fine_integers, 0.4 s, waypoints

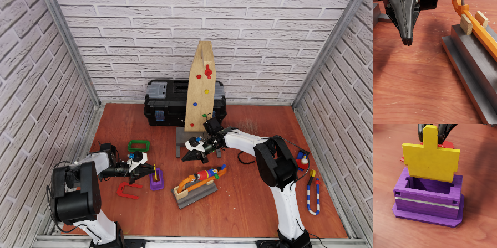R 330 64 93, -34 88 -34, 93 37 3, 0. L 272 200 109, 18 -93 -33, -98 -19 -1, 14. Camera -116 65 887, 63 -1 -78, 1 -100 1
32974,6428,9315,-11025,-16719,-8146,0,27176,20005,10861,16064,-13385,11545,1353

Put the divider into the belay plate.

32958,6433,9339,-11013,-16711,-8147,0,26959,20163,9295,15971,-13365,11668,0
